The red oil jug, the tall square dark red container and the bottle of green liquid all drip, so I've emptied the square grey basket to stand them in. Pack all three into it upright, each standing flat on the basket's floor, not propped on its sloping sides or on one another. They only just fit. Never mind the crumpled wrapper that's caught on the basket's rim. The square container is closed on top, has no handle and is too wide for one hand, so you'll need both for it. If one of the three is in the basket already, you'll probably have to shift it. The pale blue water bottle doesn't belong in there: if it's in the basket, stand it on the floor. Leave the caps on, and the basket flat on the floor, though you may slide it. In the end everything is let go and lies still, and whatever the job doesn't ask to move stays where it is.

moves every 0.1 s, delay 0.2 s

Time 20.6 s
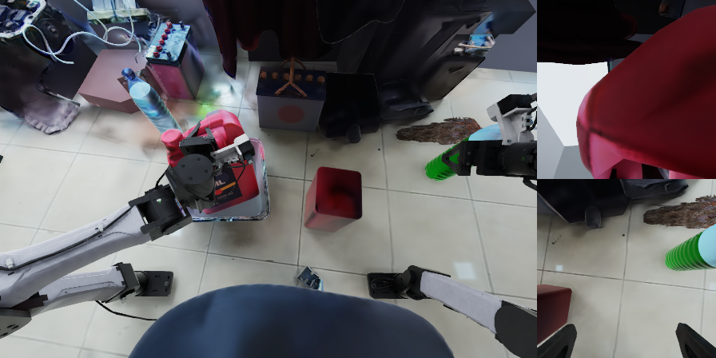C568 R610610306501588548600500498092 L460608329492509599503600491015

L489482496504496505490
L488483498503496504490
L488483498503496504490
L488483498503496504490
L488483498503496504490
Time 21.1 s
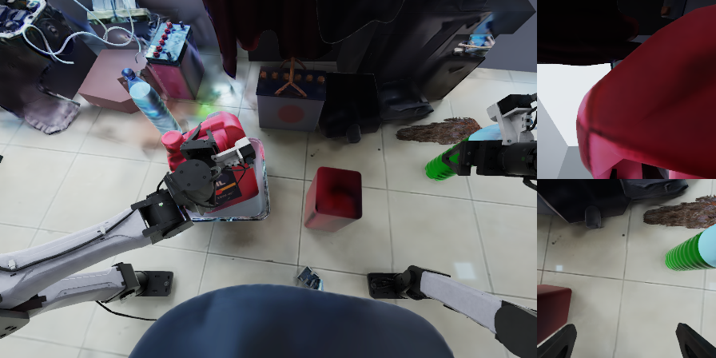C568 R610610306501588548600500498092 L461607328492507599502600493015

L489483498503497504490
L490484498502497503490
L491484498502498502490
L493485499502498500490
L495485499503499498490
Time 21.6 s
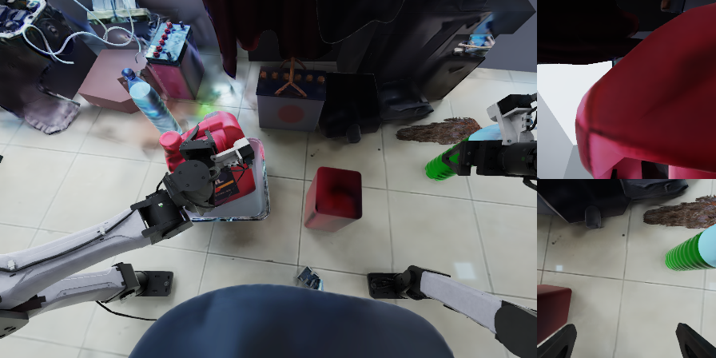C568 R610610306501588548600500498092 L459607327490506599497600493014

L497486499503500496490
L499486499503500496490
L499487499503501495490
L500487499503501495490
L500488499503501494490
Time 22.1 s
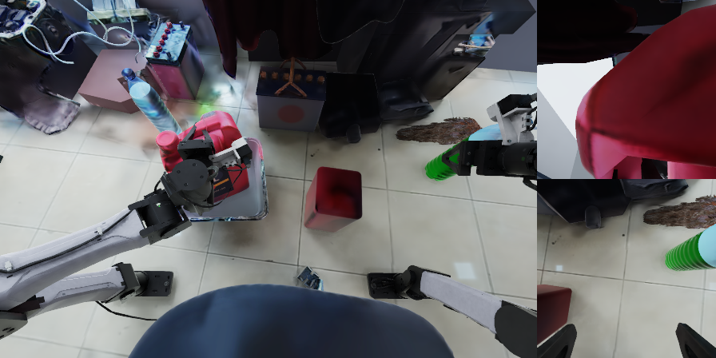C568 R610610306501588548600500498092 L458607327488506599493600493014

L501488499503501494490
L502488499503501493490
L502489499503501493490
L502489500503501494490
L502490500503501494490
L503491500503501494490
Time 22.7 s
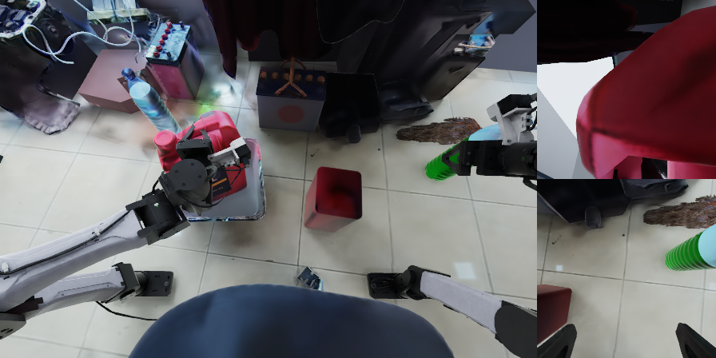C568 R610610306501588548600500498092 L457606327488506599492599493014

L503492500503501494490
L503492500502501495490
L503492500502501495490
L503493500502501496490
L503493500502501497490
L502493500502501497490
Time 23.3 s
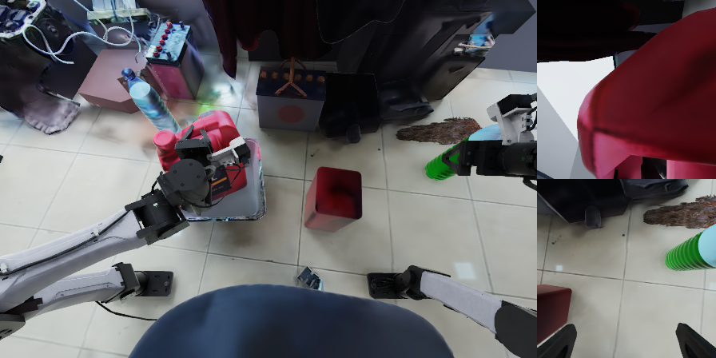C568 R610610306501588548600500498092 L457605327488506599494600493013

L502495500
L502496500
L502497500
hold
hold
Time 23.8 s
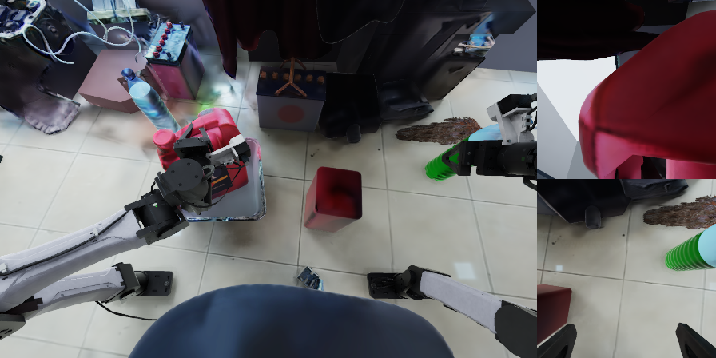C568 R610610306501588548600500498092 L457604327488504599497600495013

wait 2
L501498500
L500496500
L500490501
L499485501
L499478501
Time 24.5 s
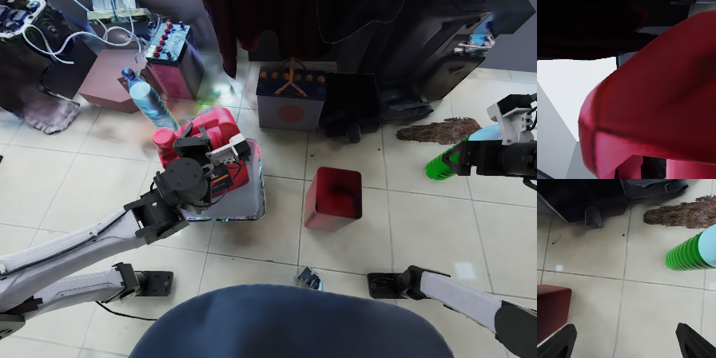C568 R610610306501588548600500498092 L457603327489504599498600496013

L498475501498500503490
L497473500497500504490
L496472500497500505490
L496472500496500505490
L496473501496500506490
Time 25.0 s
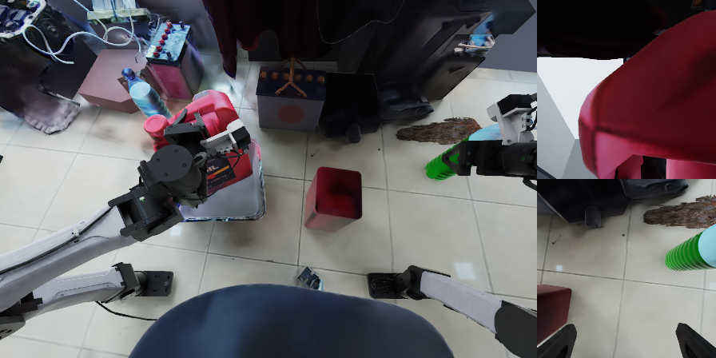C568 R610610306501588548600500498092 L458590328489501599502600499013

L497474501495500507490
L499476502495500507490
L502484504494500508490
L505493506494500509490
L509507509493500510490
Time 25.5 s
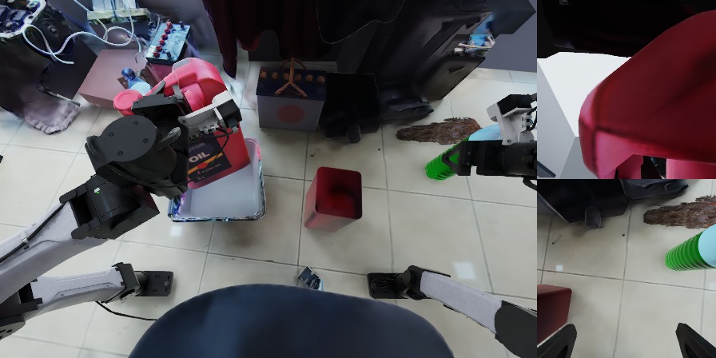C568 R610610306501588548600500498092 L456570326489500599506600501013

L514519512492500512490
L517528514491500513490
L518532515491500512490
L517532514492500511490
L515529513493500509490
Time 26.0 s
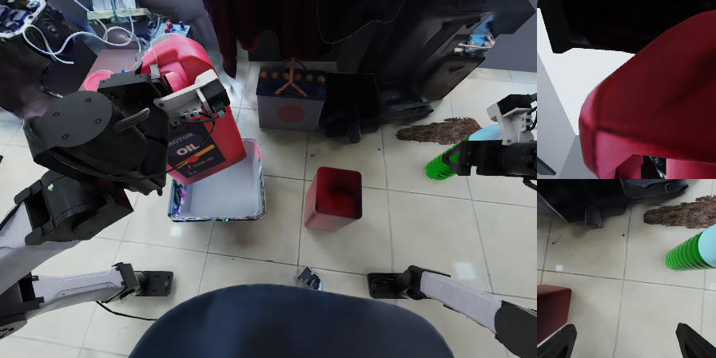C568 R610610306501588548600500498092 L454561324489499599506600502013

L514526512494500508490
L514525512495500507490
L513523511495500507490
L509518507496500505490
L504510503498500503490
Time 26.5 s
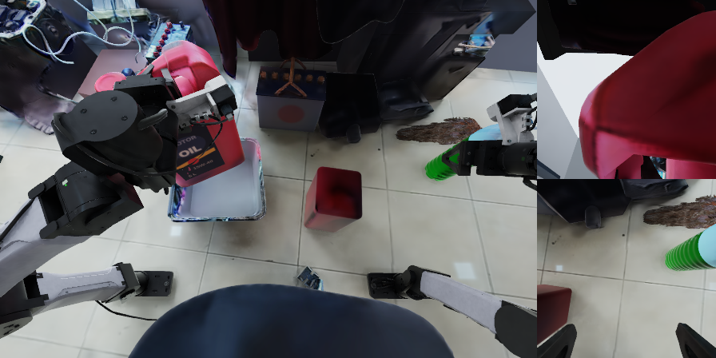C568 R610610306501588548600500498092 L456566327488502599501600498013

L499503500
L497500499
L496500499
L491500501
L485500502
L472499505501500499490
L460496505
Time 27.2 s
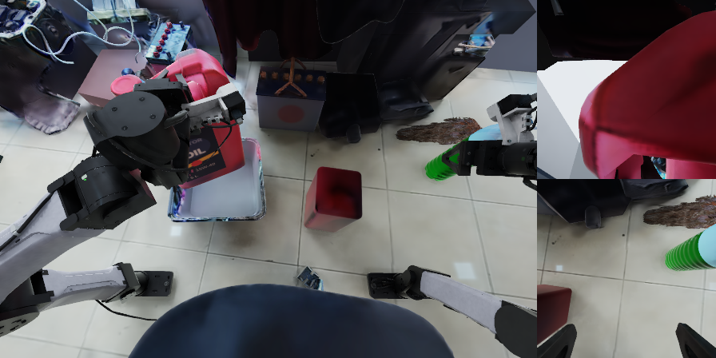C568 R610610306501588548600500498092 L458569329489505599497600495013

L465490500503502497490
L460481496505502495490
L460479495506504495490
L459481496506505495490
L457483498506504496490
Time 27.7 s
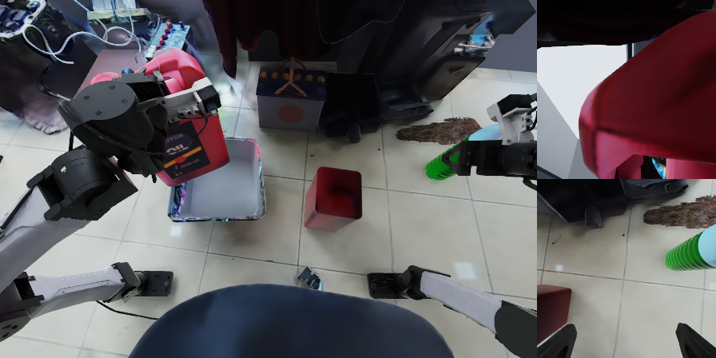C568 R610610306501588548600500498092 L446572333486507599497600492013

L457482499506503497490
L461482498507505497490
L463482496507505498490
L464483495508506498490
L466481494509507498490
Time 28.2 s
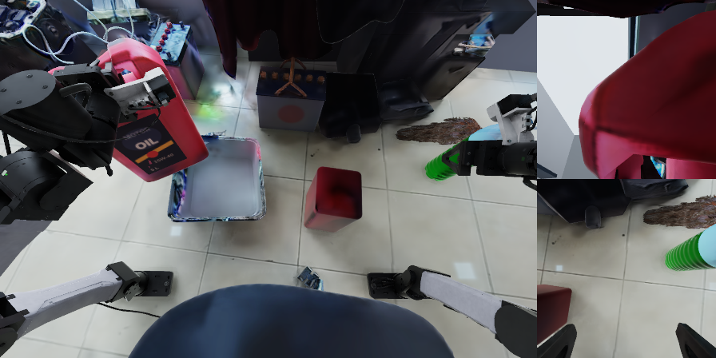C568 R610610306501588548600500498092 L425570336485506599501600494013

L466482494509507499490
L466482494510507499490
L469481493511508499490
L471484493511508500490
L472484494513508500490
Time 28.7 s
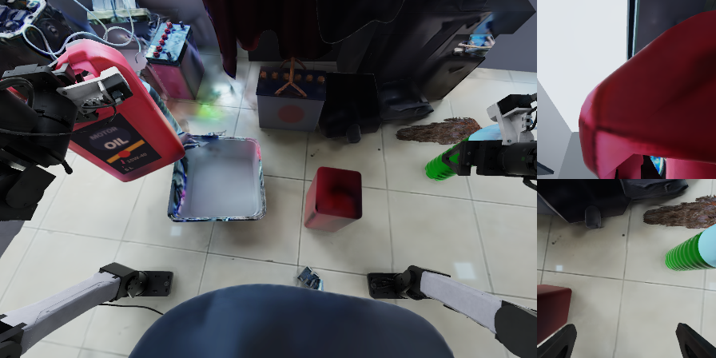C568 R610610306501588548600500498092 L405572337483507598502600493013

L475482494514509501490
L477482494515509501490
L479478494518509502490
L482474493520510503490
L483473493521510504490
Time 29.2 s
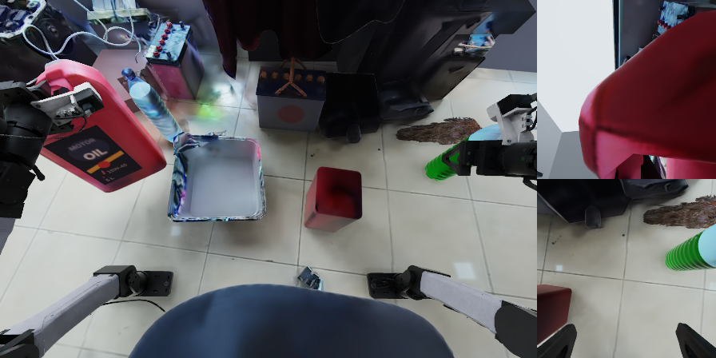C568 R610610306501588548600500498092 L387583337482515597505599486013

L483473493521510505490
L485473493521510506490
L486475492520510507490
L487476493520510508490
L490477494519510509490
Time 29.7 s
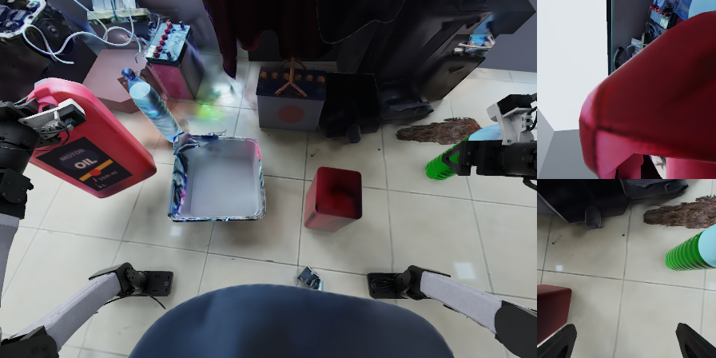C568 R610610306501588548600500498092 L372593336483516597509599486013

L498472496518510509490
L501471498517510509490
L503472500516510509490
L501475501515509508490
L500480502514508508490
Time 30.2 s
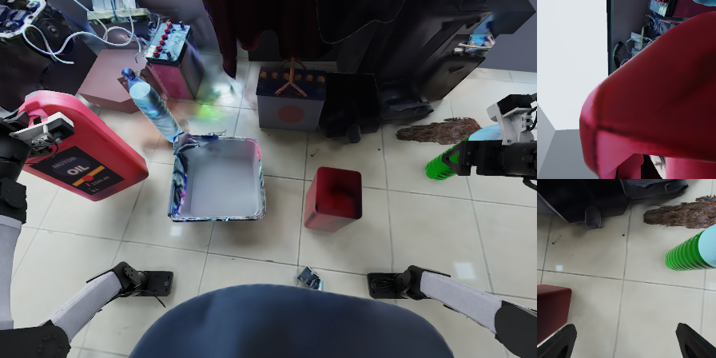C568 R610610306501588548600500498092 L363598333485512598509599489013

L500482503512507507490
L502483504512507507490
L503482503511506507490
L503480503512506507490
L502480502511506507490
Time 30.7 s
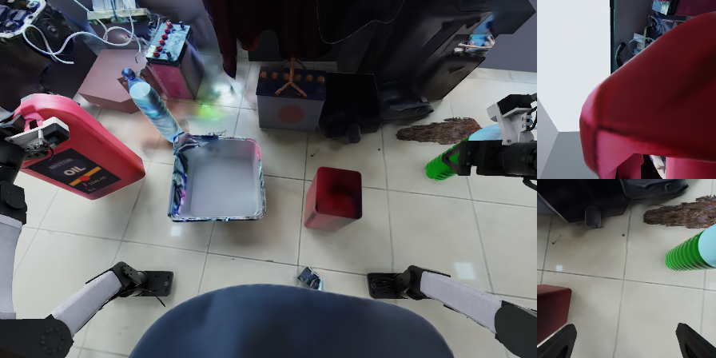C568 R610610306501588548600500498092 L359600332487510599508599491013

L501481502511506507490
L502481503511505507490
L505480503511505507490
L507479504511506507490
L508478503511506507490
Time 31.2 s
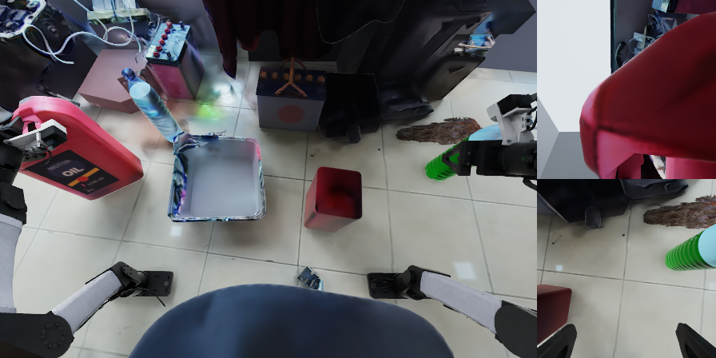C568 R610610306501588548600500498092 L357601332487509599508599492013

L507478503511505507490
L507478503510505507490
L505479502510504506490
L504479502509503506490
L503479501509502506490
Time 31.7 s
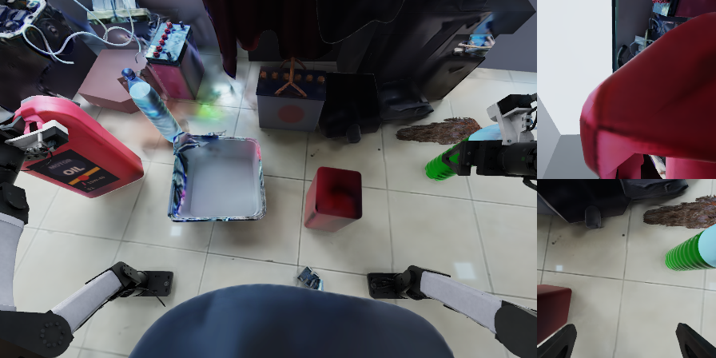C568 R610610306501588548600500498092 L358601333490508599507600493013

L501479500509500506490
L500478500509500506490
L500478500509500506490
L500478500509500506490
L500478500509499506490
